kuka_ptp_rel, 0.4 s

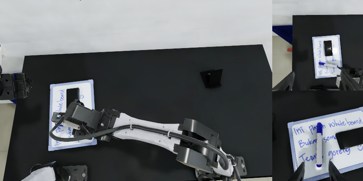R joints 70 127 101 -25 -6 -8, 181 237 95, 11 62 -77, 98 -17 0, 39. L joints 14 77 98 -85 7 13, 271 357 313, 46 0 -89, 0 -100 0, 82. Camera 55 17 807, 34 -2 -94, -5 -100 0

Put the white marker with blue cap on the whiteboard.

R: PTP_REL {A1 -0.18, A2 -1.05, A3 -0.47, A4 -0.72, A5 -0.13, A6 -0.15}
R: GRIP(40.1)
L: GRIP(82.2)
